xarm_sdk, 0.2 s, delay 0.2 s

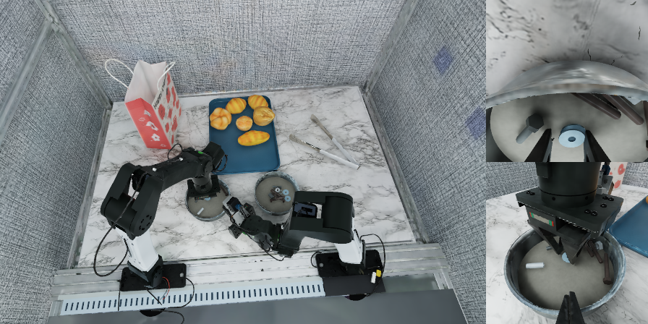R 192 71 51, 67 68 -29, 71 -71 -3, 0. L 258 141 17, -2 3 -100, 16 -99 -3, 29. Camera -142 14 935, 50 -1 -87, -6 -100 -2
right.set_servo_cartesian([192.5, 71.5, 50.7, -174.1, -73.1, 39.5])
right.set_gripper_position(0)
left.set_servo_cartesian([258.0, 140.5, 17.5, -178.2, 1.0, 9.0])
left.set_gripper_position(259)

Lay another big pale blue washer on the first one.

right.set_servo_cartesian([189.9, 63.7, 36.3, -179.9, -70.0, 45.0])
left.set_servo_cartesian([243.2, 136.2, 68.9, -179.7, 0.3, 9.4])
left.set_gripper_position(251)
